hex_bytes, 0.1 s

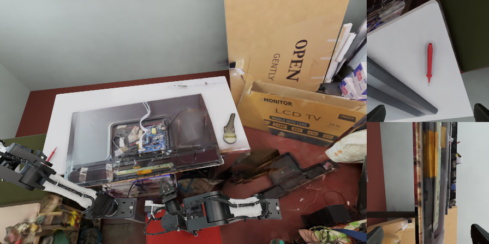R -106 966 207, -40 10 91, -2 -99 10, 93. L -684 891 321, 10 96 27, -96 2 29, 93. Camera 985, -2 88 48, 100 2 0

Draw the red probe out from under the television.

8098067F87F37FF8020008038077FE800800800000
